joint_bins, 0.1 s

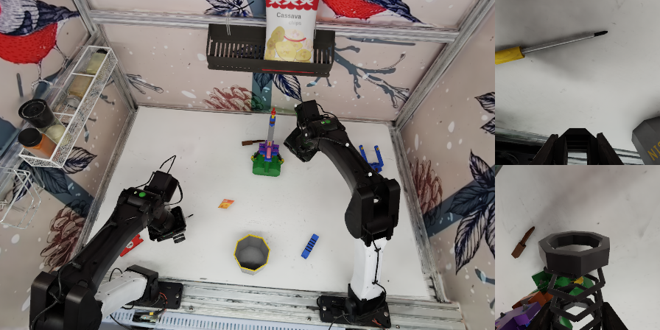R joints 22 122 112 -55 -3 57, 473 -113 138, 35 20 -92, -50 -78 -36, 39. L joints -13 64 45 -66 10 -39, 166 238 104, 4 -17 -99, 43 -89 16, 31. Camera -92 14 935, 53 3 -85, 8 -100 1

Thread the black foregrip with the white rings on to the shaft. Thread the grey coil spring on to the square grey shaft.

131 118 120 133 132 126 0 128 125 130 130 127 132 0
